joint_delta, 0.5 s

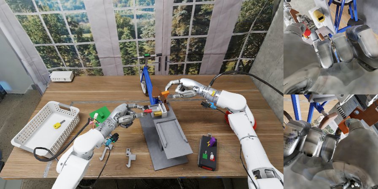R joints -26 -22 -11 -66 3 24 54, 615 -52 267, -26 88 -40, -96 -29 0, 12, tips -33 -155 235, -33 -176 236, -11 -149 138, 9 -149 135, 27 -154 126. L joints 69 23 4 -128 -10 28 -16, 515 45 253, 10 -98 -14, 88 16 -44, 10, tips -49 157 229, -48 176 230, -27 152 133, -6 155 129, 17 164 122. Camera 30 38 850, 70 4 -71, 5 -100 0

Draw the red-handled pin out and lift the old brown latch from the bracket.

R246510587164558395408488 L676515578545713082608490t500500500
